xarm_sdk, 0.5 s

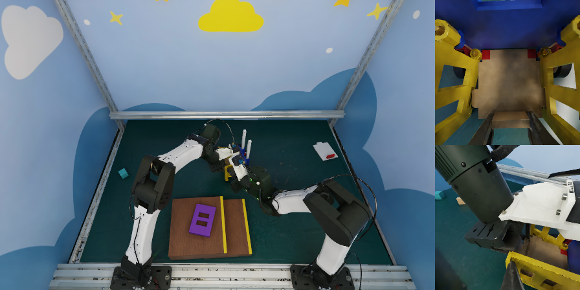R 366 -1 115, 72 62 -32, 65 -76 -2, 0. L 428 21 59, 16 -46 -87, -96 -29 -2, 36. Camera -126 36 892, 63 1 -78, 0 -100 -1
right.set_servo_cartesian([365.6, -1.3, 114.6, -177.2, -71.3, 37.9])
right.set_gripper_position(0)
left.set_servo_cartesian([427.8, 21.1, 58.8, -178.4, -29.1, -73.9])
left.set_gripper_position(328)

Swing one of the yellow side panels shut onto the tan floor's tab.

right.set_servo_cartesian([371.7, -5.2, 107.0, -179.8, -70.0, 39.3])
left.set_servo_cartesian([426.9, 21.1, 58.7, -180.6, -28.0, -73.0])
left.set_gripper_position(0)
